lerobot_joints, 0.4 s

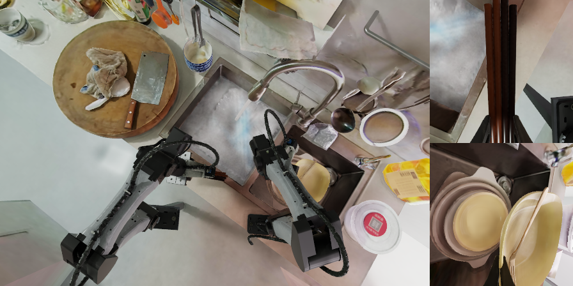R joints 20 84 45 -68 38 44, 188 -272 84, 0 -65 -76, -32 -72 62, 2. L joints -28 71 58 -69 18 66, 167 82 146, -3 -33 -94, -100 9 0, 26. Camera 101 -3 952, 20 1 -98, 7 -100 0
{"right_j1.pos": 19.9, "right_j2.pos": 84.1, "right_j3.pos": 45.5, "right_j4.pos": -67.9, "right_j5.pos": 37.9, "right_j6.pos": 44.4, "right_grip.pos": 2, "left_j1.pos": -27.8, "left_j2.pos": 71.2, "left_j3.pos": 57.7, "left_j4.pos": -69.0, "left_j5.pos": 18.2, "left_j6.pos": 66.0, "left_grip.pos": 28}

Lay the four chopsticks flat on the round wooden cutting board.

{"right_j1.pos": 17.9, "right_j2.pos": 81.3, "right_j3.pos": 44.6, "right_j4.pos": -69.0, "right_j5.pos": 38.4, "right_j6.pos": 43.2, "right_grip.pos": 0, "left_j1.pos": -22.8, "left_j2.pos": 70.8, "left_j3.pos": 57.7, "left_j4.pos": -69.3, "left_j5.pos": 18.3, "left_j6.pos": 66.2, "left_grip.pos": 21}
